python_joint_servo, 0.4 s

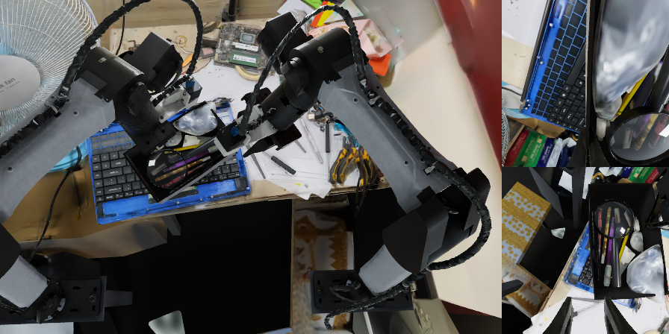R joints 30 102 97 -82 -34 -95, 245 -59 214, -23 51 -83, 83 55 11, 32. L joints -35 102 89 -71 2 17, 285 102 152, 7 -8 -99, -79 -62 -1, 2. Camera -5 -8 875, 30 -9 -95, -3 -100 9
right.servo_j([0.523, 1.780, 1.695, -1.425, -0.593, -1.653])
right.gripper.move(0.032)
left.servo_j([-0.619, 1.782, 1.555, -1.239, 0.027, 0.290])
left.gripper.move(0.002)

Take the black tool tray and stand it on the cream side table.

right.servo_j([0.530, 1.798, 1.710, -1.462, -0.628, -1.668])
right.gripper.move(0.031)
left.servo_j([-0.628, 1.806, 1.597, -1.250, 0.110, 0.316])
left.gripper.move(0.000)
